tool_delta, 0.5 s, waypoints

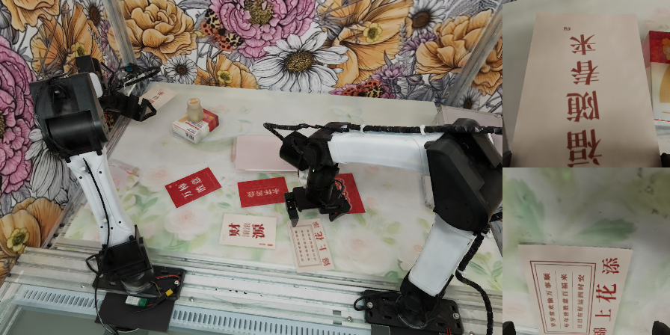R 154 664 406, 1 99 -12, 99 0 14, 95. L -342 614 780, 36 69 63, 88 -1 -48, 89. Camera 723, 0 76 66, 100 0 0

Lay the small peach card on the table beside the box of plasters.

R513496505500507503501 L438501554499504502495
